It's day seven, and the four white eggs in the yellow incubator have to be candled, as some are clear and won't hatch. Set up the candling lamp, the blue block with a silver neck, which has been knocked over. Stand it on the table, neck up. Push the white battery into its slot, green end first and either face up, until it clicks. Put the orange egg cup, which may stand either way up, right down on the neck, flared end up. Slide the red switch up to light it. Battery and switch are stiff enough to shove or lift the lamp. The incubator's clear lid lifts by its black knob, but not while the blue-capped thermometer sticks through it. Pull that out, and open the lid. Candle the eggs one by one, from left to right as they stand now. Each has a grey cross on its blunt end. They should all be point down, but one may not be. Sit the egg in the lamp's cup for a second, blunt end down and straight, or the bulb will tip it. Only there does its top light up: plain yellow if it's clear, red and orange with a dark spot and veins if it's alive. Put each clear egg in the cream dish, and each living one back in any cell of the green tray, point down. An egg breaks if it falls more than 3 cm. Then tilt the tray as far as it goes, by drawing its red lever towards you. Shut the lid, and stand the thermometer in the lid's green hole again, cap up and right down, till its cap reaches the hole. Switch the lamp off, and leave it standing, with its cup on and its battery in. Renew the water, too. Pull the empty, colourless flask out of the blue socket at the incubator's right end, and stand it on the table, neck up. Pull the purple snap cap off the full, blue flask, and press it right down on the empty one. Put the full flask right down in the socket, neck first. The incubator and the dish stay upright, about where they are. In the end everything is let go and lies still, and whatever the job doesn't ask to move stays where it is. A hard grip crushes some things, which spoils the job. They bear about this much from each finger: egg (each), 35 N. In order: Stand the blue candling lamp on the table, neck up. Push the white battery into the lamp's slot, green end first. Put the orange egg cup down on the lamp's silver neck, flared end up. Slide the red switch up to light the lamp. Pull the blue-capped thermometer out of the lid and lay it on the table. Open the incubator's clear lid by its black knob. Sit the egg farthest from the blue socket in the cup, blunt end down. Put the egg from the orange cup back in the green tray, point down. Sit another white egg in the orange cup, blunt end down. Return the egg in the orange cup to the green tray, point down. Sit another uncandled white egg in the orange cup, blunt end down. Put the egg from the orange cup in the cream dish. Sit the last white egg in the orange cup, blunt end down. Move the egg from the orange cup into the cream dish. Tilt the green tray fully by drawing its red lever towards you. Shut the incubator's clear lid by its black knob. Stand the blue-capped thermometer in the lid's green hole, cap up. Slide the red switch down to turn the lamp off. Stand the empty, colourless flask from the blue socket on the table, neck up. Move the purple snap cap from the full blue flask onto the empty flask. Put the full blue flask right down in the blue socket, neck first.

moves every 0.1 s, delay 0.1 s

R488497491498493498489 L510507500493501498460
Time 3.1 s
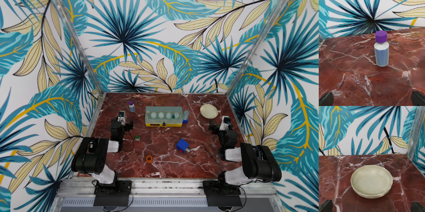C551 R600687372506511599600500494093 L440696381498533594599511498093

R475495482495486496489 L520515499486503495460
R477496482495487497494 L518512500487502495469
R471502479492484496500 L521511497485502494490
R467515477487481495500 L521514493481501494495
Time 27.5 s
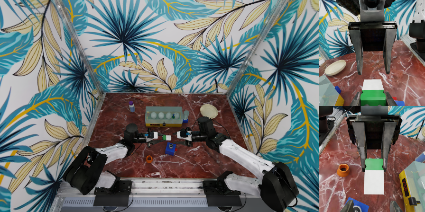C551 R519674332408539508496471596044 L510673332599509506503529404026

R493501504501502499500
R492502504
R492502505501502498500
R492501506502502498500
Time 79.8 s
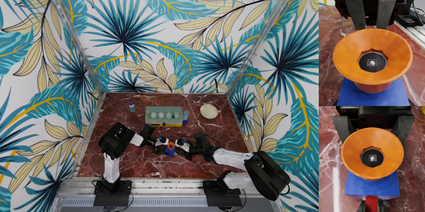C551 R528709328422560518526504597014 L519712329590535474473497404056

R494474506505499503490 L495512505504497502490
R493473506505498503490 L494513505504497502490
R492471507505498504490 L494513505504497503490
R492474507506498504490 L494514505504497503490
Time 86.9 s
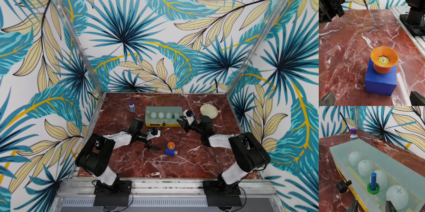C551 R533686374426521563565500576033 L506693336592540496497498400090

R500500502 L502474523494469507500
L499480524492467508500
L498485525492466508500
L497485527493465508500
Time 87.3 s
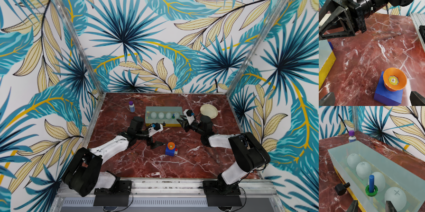C551 R534685375426520565566499575033 L508683340588544517521494402090

L497485529494465507500
L496484531495464506500
L495487531495464506500
L493490531496464506500
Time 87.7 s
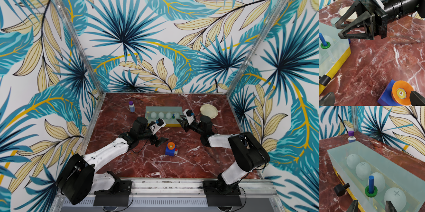C551 R533685375427520565566499575033 L510679345578552536547490412090

L492493531497464506500
L492497530497463505500
L491503530497463506500
L491509531497463506500
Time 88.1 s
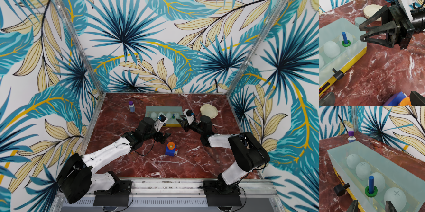C551 R533685375427520565566499575033 L511677349564557552568490428090

L490513531498463506500
L489515530499463505500
L489517529499463505500
L489518528500463505500
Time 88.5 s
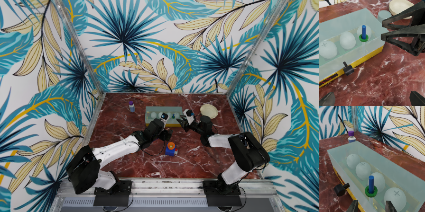C551 R533685375427520565566499575033 L512683355543564564586491450090

L489519527501464505500
L489519524502467505500
L488516520502472504500
L488512517503476504500
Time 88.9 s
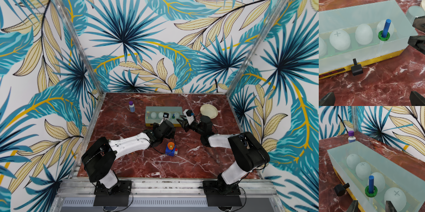C551 R533685375427520565566499575033 L513691361522568570597495474090

L488509514504479503500
L490508512504482503500
L490508511504485504500
L491507510504486504500
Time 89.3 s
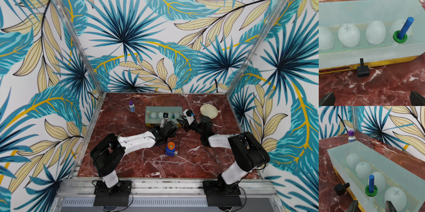C551 R534685375427520565566499575033 L512695363512569572599495488090

L492506510504487504500
L493506509504488504500
L493505508503489504500
L492503507504491504500
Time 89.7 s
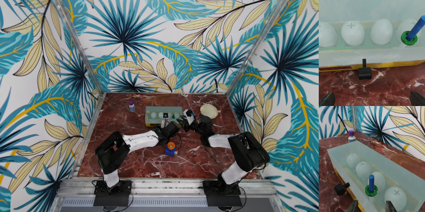C551 R534685375427520565566499575033 L512697364507569572600496495090

L492501506504492504500
L492500505504494504500
L492500504504494505500
L493500504504495505500
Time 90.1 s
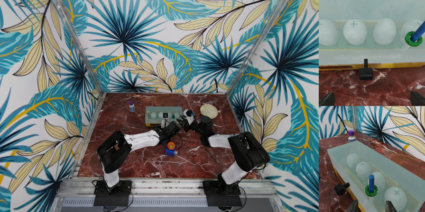C551 R534685375427520565566499575033 L511697364505569572600496497090

L493499505504495504500
L494499504504496504500
L494498504503496503500
L496498503502497502500
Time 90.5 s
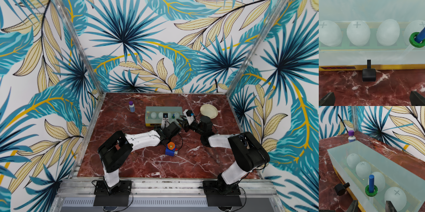C551 R534685375427520565566499575033 L510698365501568574600499500090

L498499501
hold
hold
hold
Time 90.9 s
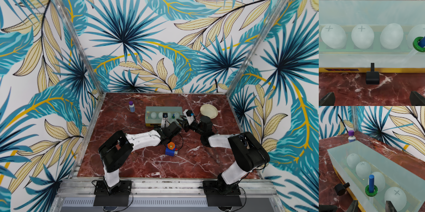C551 R534685375427520565566499575033 L510697366499567575600500502090

hold
R494502504 L499506506500501500492
R489503508 L499510511500501500492
R490501509 L499510511500501499484
R490494513 L499511512500501499484
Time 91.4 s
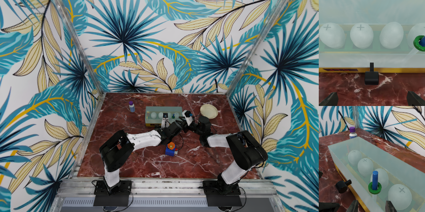C551 R531690375426523563565501576033 L510699367498567575600501502077

R491489515503501502500 L500509513500502499484
R490489515503501502500 L501510513499502499484
R493490512503501502500 L501509509499503499484
R494490511503501502500 L502506508499503499486
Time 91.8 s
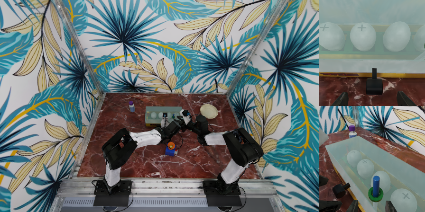C551 R529690377426523563565501576033 L509702370497567574600501503052

R494490511503501502500 L503504509500503498492
R492490513503501502500 L503506510500503498500
R491489513503501502500 L502507511500503498500
R492490512503501502500 L502507510500503498500
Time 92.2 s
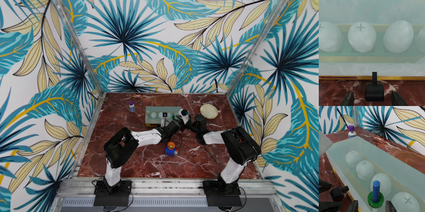C551 R527690379426523563565500576033 L509704371498567575600501502045

R495491510503501502500 L503504507
R498492508502501502500 L503502505
R499492507 L502502503
R499492507 L502502503
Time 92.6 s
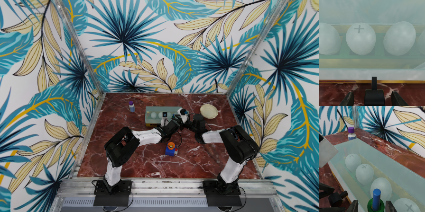C551 R526690380426522564565500576033 L509704373498566575600500502045

R499492507 L502502503
R499492507 L501502503
R499493505 L500502502
R500495503 L500502501
